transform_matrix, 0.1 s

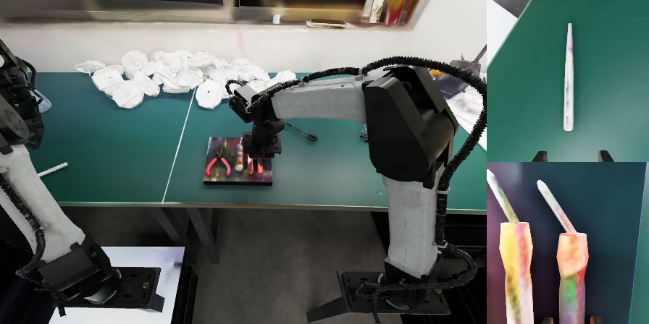R 349 -34 39, 26 1 -97, 2 -100 -1, 23. L 327 593 119, -20 28 -94, 81 59 0, 32. Camera -88 3 547, 63 2 -78, 2 -100 -1
right matrix: 0.966 0.023 0.257 0.349 0.020 -1.000 0.015 -0.034 0.258 -0.009 -0.966 0.039; gripper: 0.023
left matrix: -0.552 0.811 -0.196 0.327 0.762 0.585 0.276 0.593 0.338 0.003 -0.941 0.119; gripper: 0.032

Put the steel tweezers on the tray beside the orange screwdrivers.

right matrix: 0.965 0.023 0.260 0.344 0.020 -1.000 0.017 -0.034 0.260 -0.011 -0.966 0.058
left matrix: -0.450 0.879 -0.157 0.325 0.826 0.477 0.299 0.595 0.338 0.005 -0.941 0.117; gripper: 0.031
